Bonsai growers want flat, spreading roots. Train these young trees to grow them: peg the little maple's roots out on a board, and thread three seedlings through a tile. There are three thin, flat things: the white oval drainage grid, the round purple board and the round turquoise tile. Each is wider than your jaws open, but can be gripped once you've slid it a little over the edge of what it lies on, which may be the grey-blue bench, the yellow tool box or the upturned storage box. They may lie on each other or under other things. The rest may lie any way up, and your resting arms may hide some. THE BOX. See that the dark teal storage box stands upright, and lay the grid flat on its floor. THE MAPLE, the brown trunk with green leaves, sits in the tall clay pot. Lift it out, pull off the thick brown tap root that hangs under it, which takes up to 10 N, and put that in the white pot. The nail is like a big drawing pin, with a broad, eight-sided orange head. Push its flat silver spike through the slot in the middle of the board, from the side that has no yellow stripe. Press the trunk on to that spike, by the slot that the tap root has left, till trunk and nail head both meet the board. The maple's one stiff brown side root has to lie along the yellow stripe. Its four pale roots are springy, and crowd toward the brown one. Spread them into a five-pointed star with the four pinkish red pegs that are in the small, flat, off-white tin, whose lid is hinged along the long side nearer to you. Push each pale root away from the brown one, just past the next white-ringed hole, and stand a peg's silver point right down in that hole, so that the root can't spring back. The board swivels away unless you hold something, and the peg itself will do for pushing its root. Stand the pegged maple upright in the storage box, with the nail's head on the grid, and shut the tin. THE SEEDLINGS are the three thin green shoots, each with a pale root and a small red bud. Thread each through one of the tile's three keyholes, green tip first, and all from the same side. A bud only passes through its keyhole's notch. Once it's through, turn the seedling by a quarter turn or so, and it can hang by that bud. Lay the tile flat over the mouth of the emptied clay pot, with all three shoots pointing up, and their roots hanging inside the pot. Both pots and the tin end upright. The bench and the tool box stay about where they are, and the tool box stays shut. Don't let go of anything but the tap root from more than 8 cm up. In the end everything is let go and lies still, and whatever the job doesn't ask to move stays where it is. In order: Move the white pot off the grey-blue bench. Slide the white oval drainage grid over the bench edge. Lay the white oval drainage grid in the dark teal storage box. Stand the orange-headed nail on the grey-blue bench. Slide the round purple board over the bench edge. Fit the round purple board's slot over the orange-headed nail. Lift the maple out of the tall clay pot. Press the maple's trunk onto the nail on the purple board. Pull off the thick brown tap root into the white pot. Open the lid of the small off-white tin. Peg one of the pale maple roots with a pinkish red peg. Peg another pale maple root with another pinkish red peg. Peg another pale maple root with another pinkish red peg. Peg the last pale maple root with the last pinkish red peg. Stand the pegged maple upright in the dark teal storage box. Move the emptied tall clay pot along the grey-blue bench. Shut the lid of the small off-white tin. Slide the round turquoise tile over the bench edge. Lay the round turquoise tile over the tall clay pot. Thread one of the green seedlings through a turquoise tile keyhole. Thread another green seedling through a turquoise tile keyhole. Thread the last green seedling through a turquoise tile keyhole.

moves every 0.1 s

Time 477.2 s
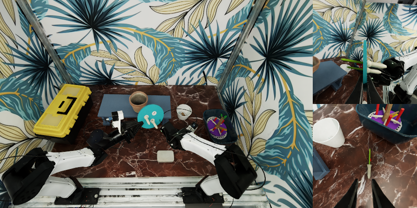C551 R548702350544575549568508427030 L488650346587476544533463413006

R513512501502505489500
R512510500502504490500
R511508499501504490500
R511508498500503490500
R511507498500503490500
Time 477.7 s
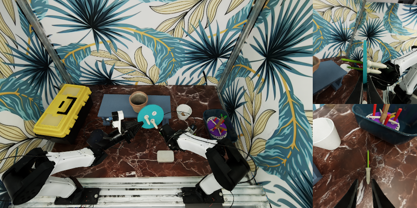C551 R550706351550571549566506425030 L488650346587476544533463414006

R511507497500503491500
R511507496499503491500
R510504496499502492500
R509502496499501492500
R509500496499501493500
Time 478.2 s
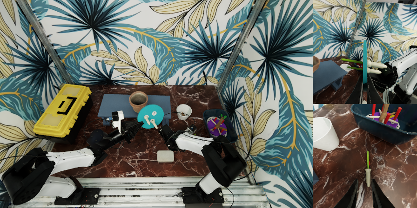C551 R550708352552569550565506424030 L488650346587476544533463414006

R509500495498501493500
R509500495498501493500
R509500495498501493500
R508501494498501494500
R506501495498501495500
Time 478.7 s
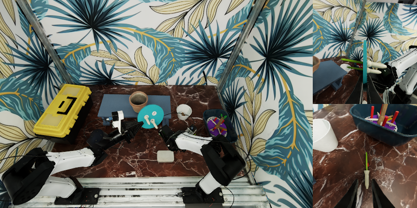C551 R552708351555567549564503423030 L488650346587476544533463414006

R504500496498500497500
R502500498
hold
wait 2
R499507500
R498514499
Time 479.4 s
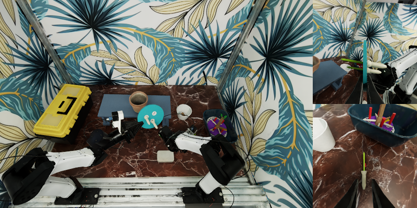C551 R553709350557567548564500423030 L488650346587476544533463414006

R498515500
R496515502
R495512505502500502500
R495511505503500502500
R496511504502500502500
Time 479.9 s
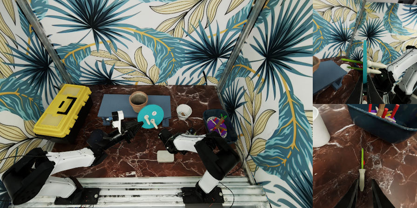C551 R553714349558567547564498424030 L488650346587476544533463414006

R497509504503500502500
R497509504503500502500
R497509504502500502500
R497509504
R497506504
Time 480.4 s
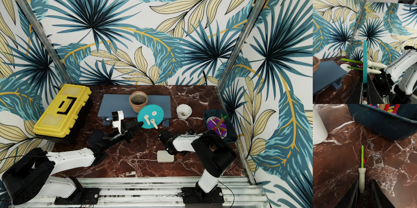C551 R553717349558567547565498424030 L488650346587476544533463414006

R497504504
R497502503
R498502503
R498502503
R498502503
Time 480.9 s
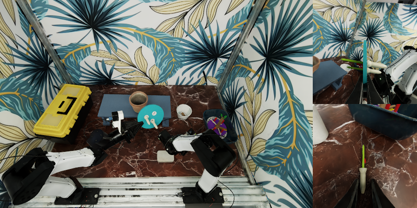C551 R553718350557567548565499424030 L488650346587476544533463414006

R498501502
hold
hold
hold
R500500500500500501471
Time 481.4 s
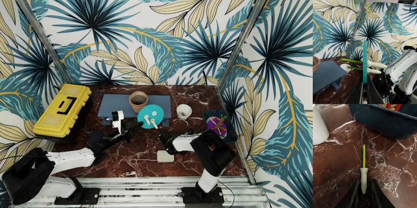C551 R552718350557567548565500424021 L488650346587476544533463414006

R500500500500500501471
R500500500500500501488
R500500500500500500491
R499501499500500500491
R500501499500500500491
R501491499
R501482499
R500474499
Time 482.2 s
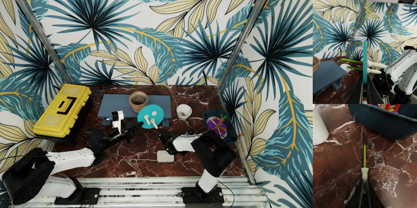C551 R553717350557567548564500424010 L488650346587476544533463414006

R499468501
R496465495501498506491
R496464486500496511491
R494462478500493516491
R493465473498492518491
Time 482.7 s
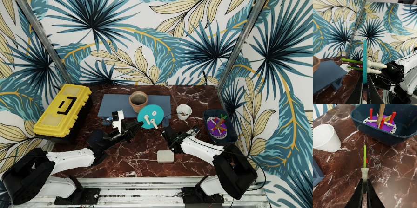C551 R551702348546570554566514426010 L488650346587476544533463414006

R491468470496490519491
R488469470494489520491
R485468471494488521491
R482465473495487523491
R479462477497487524491
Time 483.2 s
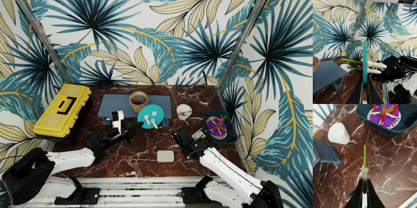C551 R548688338519580557568531434010 L488650346587476544533463414006

R478461478498487525491
R478462480498487525491
R478462482498487526491
R476461483499486526491
R473459484500486527491
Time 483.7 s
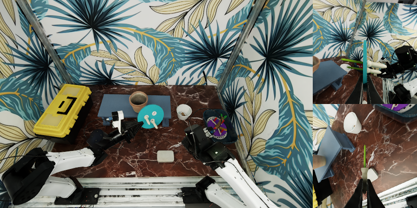C551 R542675332488581557562551441010 L488650346587476544533463414006

R471458485501485527491
R470456487501485528491
R469456488502484528491
R467454489503484529491
R465453489504483529491
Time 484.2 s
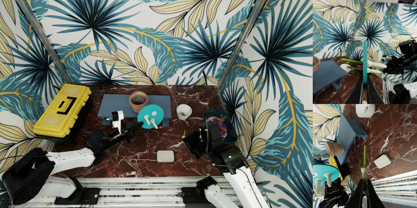C551 R535663328458573554549568446010 L488650346587476544533463414006

R465450490505483530491
R465449492506484530491
R464447495508484530491
R463445497509485531491
R464443500509485532491
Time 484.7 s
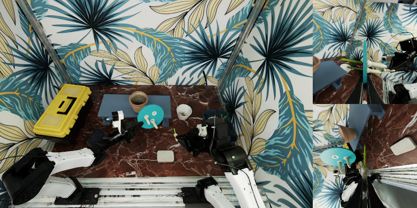C551 R525652326431556546532581451010 L488650346587476544533463414006

R465443503509486532491
R465446505508487531491
R466454508507487529491
R468458510507488526491
R475465509508490520491
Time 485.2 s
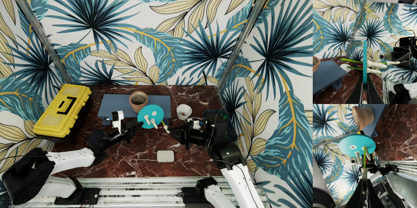C551 R514641330414531540510588454010 L488650346587476544533463414006

R483470507508493514491
R489475505509494510491
R490479503508495507491
R491483502507495506491
R493484499507495505491
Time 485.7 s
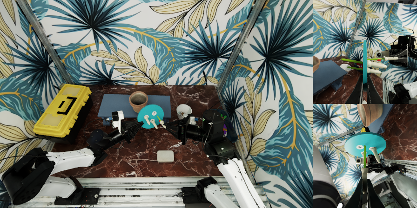C551 R511639334411524539505589455010 L488650346587476544534463414006

R495485497507496504491
R496485496507496504491
R496486496507496504491
R496486496506496503491
R496488497505496503491
